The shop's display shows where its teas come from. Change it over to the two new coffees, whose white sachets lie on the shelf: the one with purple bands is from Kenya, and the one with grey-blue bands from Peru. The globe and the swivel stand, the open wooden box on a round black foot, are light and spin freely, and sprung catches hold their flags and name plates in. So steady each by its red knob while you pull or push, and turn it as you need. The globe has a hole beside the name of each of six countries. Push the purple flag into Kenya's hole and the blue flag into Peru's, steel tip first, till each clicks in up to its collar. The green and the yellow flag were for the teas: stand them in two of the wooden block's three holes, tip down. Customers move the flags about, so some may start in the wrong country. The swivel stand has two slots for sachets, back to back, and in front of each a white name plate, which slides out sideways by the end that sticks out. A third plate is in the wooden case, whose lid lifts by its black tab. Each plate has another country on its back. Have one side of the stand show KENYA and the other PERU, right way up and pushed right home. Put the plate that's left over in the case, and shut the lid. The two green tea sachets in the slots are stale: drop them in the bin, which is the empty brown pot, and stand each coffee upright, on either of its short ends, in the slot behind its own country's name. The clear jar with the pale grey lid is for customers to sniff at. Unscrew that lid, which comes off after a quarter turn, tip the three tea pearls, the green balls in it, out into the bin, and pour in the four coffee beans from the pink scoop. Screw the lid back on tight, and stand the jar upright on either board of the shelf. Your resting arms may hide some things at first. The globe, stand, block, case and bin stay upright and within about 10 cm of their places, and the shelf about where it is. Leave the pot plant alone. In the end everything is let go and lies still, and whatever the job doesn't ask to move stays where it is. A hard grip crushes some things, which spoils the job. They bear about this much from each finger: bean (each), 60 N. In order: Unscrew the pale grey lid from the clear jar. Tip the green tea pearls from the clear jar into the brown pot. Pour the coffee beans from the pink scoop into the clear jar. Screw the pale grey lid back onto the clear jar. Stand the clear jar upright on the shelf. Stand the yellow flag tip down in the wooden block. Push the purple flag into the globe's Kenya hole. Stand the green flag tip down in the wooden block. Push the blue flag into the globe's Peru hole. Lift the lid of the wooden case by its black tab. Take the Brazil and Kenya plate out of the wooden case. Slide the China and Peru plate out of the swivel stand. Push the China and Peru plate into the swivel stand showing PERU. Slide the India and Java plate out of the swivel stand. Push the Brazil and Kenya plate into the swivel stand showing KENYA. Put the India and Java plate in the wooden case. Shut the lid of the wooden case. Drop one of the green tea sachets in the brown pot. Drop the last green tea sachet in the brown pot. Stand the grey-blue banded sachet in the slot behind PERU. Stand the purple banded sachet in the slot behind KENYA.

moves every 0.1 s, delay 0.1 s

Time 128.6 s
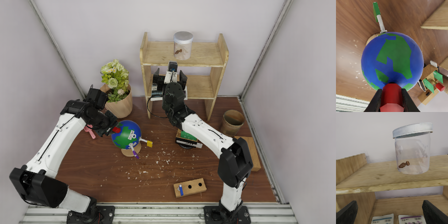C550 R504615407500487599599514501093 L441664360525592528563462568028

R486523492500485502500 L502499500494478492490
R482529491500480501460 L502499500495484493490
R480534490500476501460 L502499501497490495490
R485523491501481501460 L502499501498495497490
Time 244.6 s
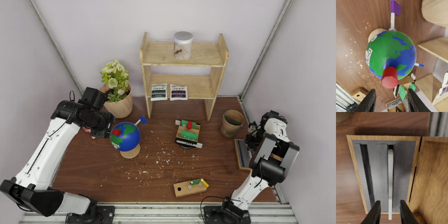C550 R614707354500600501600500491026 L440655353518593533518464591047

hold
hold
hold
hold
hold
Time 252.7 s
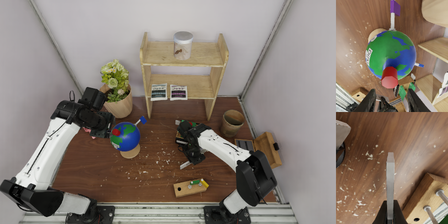C550 R531703336503600501549499413006 L440655353518593533518464591047

R468520493500507502494
R474521495499505502494
R478522497499503502494
R480523495498500501494
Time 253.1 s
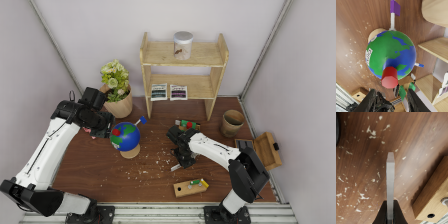C550 R521707334500600502546502411006 L440655353518593533518464591047

R483522495
R490518495
R496518495
R500518495498500499494
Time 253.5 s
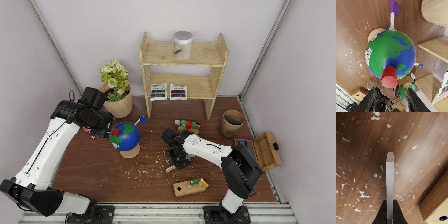C550 R515711334498600502547503412006 L440655353518593533518464591047

R501520493497499498494
R501519494497499498494
R502518493497499498494
R503518493497499497494
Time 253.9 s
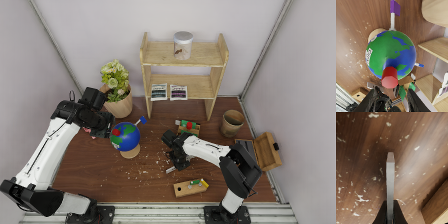C550 R515713334498600502546503412006 L440655353518593533518464591047

R504518492496499497494
R503516493496499497494
R503514493497499498494
R503512493497499498494
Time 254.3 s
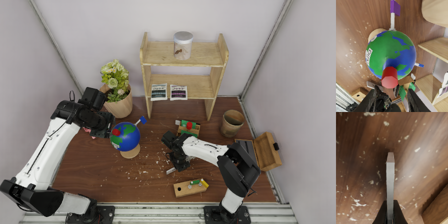C550 R516716333499600501547502412006 L440655353518593533518464591047

R503511493497499498494
R502510493497499498494
R502510493497499498494
R502509494497499498494
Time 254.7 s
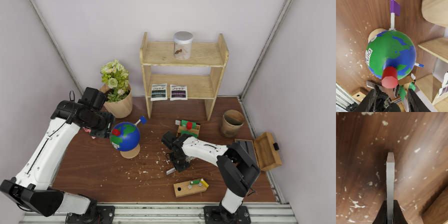C550 R516717333499600501547501412006 L440655353518593533518464591047

R502506496
R502505496
R502505497
R503505497
R502505497
R502505497
R503505497
R503505497
R502505497
R502505497
R502505497
R501503498499500499494
R500501500
R500501500500500500540
R500501500500500500540
R500500500500500500535
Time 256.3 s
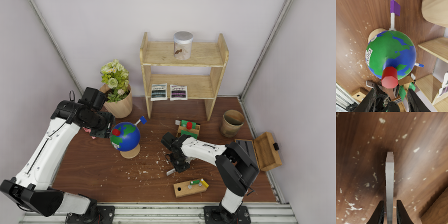C550 R516718332500600500547499412030 L440655353518593533518464591047

R499495502501500501508
R498494503
R498494503
R498495503
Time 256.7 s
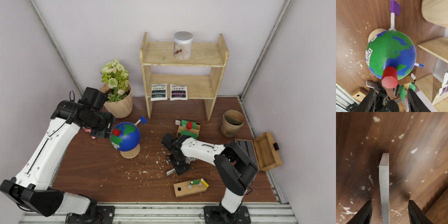C550 R516719331501600498547498412051 L440655353518593533518464591047

R498495503
R501487500500500500500
R505480497499500498500
R508464499499497497500
R511453500500494496500
R513455506501491496500
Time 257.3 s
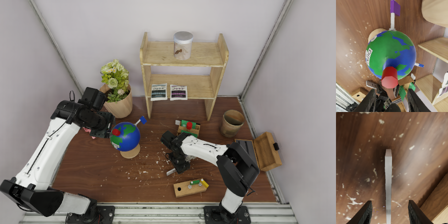C550 R516712332501600499548498413051 L440655353518593533518464591047

R516463510502488494500
R519472513503486492500
R520475516503485492500
R519471525504481492500
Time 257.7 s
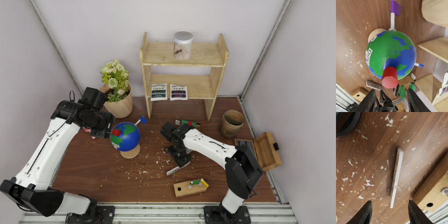C550 R516700336501600502558501419051 L440655353518593533518464591047

R519468532505477492500
R520467538505474491500
R522471539504472490500
R524474539503472489500
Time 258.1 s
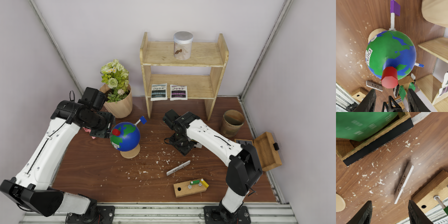C550 R518688347501599510573506432051 L440655353518593533518464591047

R524475539503471489500
R523476541504471489500
R523477543505471490500
R521485538504476490500
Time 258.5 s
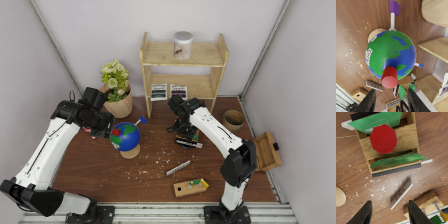C550 R523678360503598517588506453051 L440655353518593533518464591047

R518493531503482491500
R514500524502487492500
R511502520501490494500
R510501519502493495500
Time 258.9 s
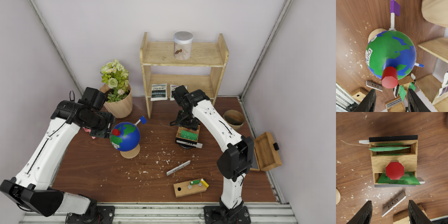C550 R526674369504598521595503470051 L440655353518593533518464591047

R510501517502495496500
R509503515502497496500
R508505515501499497500
R507506516501500497500
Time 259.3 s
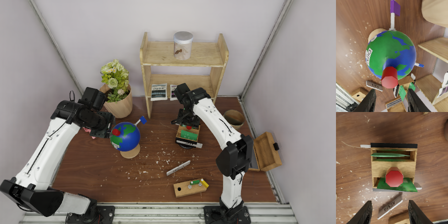C550 R528674372505597522597501475051 L440655353518593533518464591047

R507507517501501498500
R507506514502501498500
R506504511502501498500
R505503510
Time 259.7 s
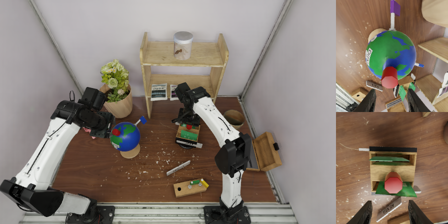C550 R529675374505597522597500476051 L440655353518593533518464591047

R504503509
R505503509
R505503509
R504503508
R502502506
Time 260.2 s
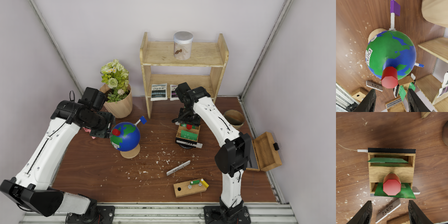C550 R530676375506597522597499476051 L440655353518593533518464591047

R500501504
R500500502
hold
hold
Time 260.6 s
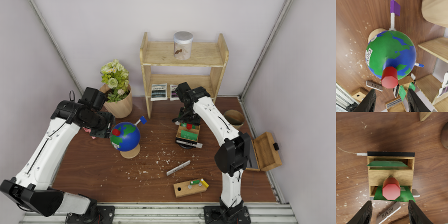C550 R530676376507597523597499475051 L440655353518593533518464591047

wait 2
R499505503501500501500
R499510507
R500516508
R501518506
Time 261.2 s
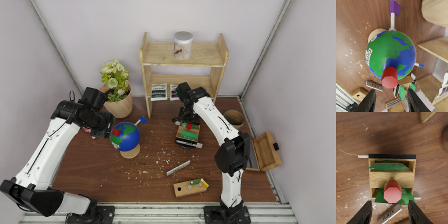C550 R530677378507597525597500475051 L440655353518593533518464591047

R501519504
R500516502
R500512501
R500511500
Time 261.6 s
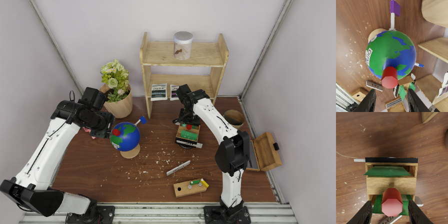C550 R531681379507597525597500475051 L440655353518593533518464591047

R501510498499501500500
R501511496
R501509496498501500500
R501507496
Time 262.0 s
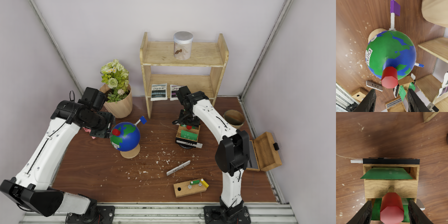C550 R531684380507597524597499475051 L440655353518593533518464591047

R501503497
R501503497
R501503496
R501503496
R501503496
R500503496
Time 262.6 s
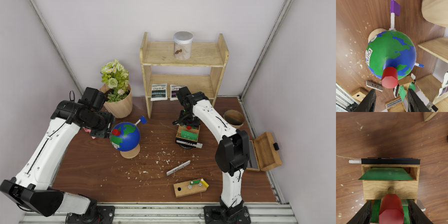C550 R531685379508597524597499475051 L440655353518593533518464591047

R500501497
R499499499500500501463
R499498499500500501463
R499497500500500501479
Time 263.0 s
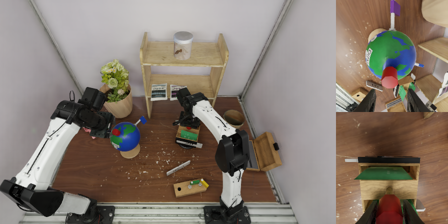C550 R531686379508597523597498474033 L440655353518593533518464591047

R500497499500500501484
R499497499500500501484
R499497500500500501484
R499497500
R499497500
R499497501
R499497501
R499497501
R500497501
R499497501
R499498501
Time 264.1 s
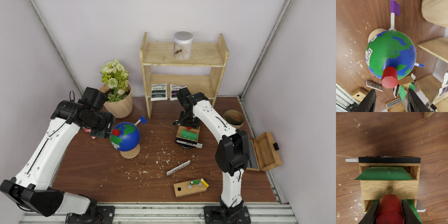C550 R531686379508597522597498474030 L440655353518593533518464591047

R499498501
R499498501
R499498501
R499498501
R499498501
R498498501501495500490
R497498502501490500490
R497498502501486500490
R497498502502483500490
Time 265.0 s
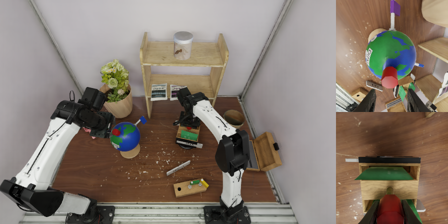C550 R531686379507597522597498477030 L440655353518593533518464591047

R498498502502482501490
R498498502502482501490
R499499500502478500490
R499499500502474500490
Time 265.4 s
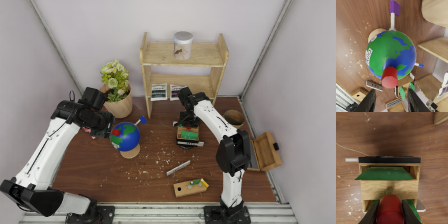C550 R530686379503597522600499492030 L440655353518593533518464591047

R499499499502470500490
R499499499502468501490
R498499499502467501490
R497499499502467501490
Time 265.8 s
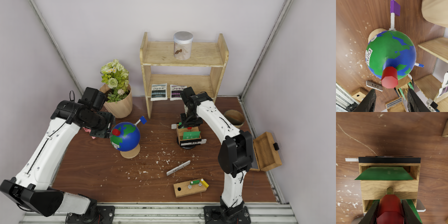C550 R531686379498598522599499517030 L440655353518593533518464591047

R496499498502466501490
R496500498501466502490
R496500498501466502490
R496500497501467502490
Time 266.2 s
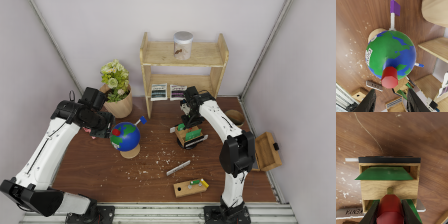C550 R531686379491598520590500544030 L440655353518593533518464591047

R497500497501469502490
R497500498501471502490
R496499499501478502490
R496499500501484502490
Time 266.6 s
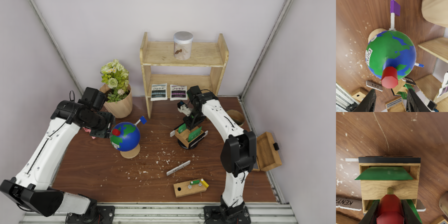C550 R532686379486598517576500566030 L440655353518593533518464591047

R494499501500490502490
R494499502501493503490
R495500503501495503490
R495501503501496502490
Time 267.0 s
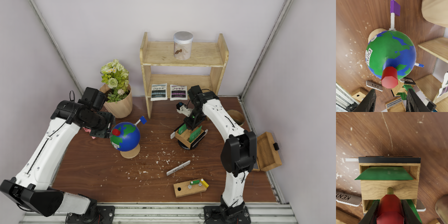C550 R531685378484598515570500572030 L440655353518593533518464591047

R496501503501497502490
R496501503
R497501503
R498501504
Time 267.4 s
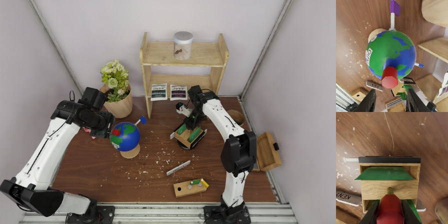C550 R531685378483597515568501573030 L440655353518593533518464591047

R499501503
R499501502
hold
hold
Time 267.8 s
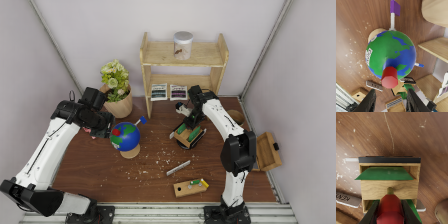C550 R530686379482597515567501574030 L440655353518593533518464591047

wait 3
L505497500501505499500
L511495500503509499500
L516492500505512498500
L518489501507514498500
L519486501508515497500
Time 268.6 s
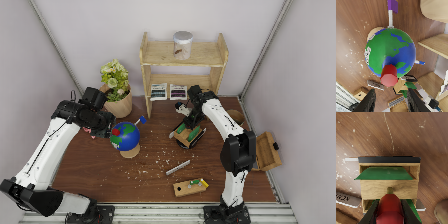C550 R530686379482597516567501574030 L442654353519592533523463590047

L519484501509515496500
L520483502510515496500
L521484503510515496500
L521484504511516497500
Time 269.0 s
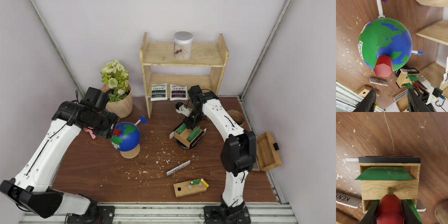C550 R530686379482597516567501574030 L447653353525590535533458584047

L521485504511516497500
L521485505511516497500
L521487505511515497500
L521488506512515497500
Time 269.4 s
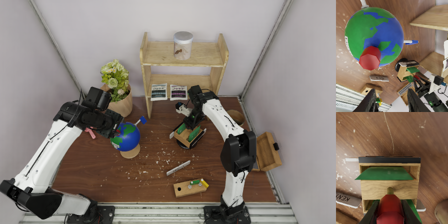C550 R530686379482597516567501574030 L452651353531587538543452576047

L521490507512515497500
L520493507511515498500
L520496507511515499500
L520498507511515499500
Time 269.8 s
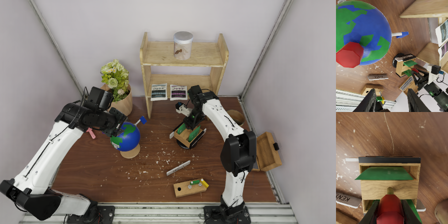C550 R530686379482597516568501574030 L457649355537583541552445565047

L520499507511515499500
L520499508512515499500
L521498509513515499500
L521499509513515499500
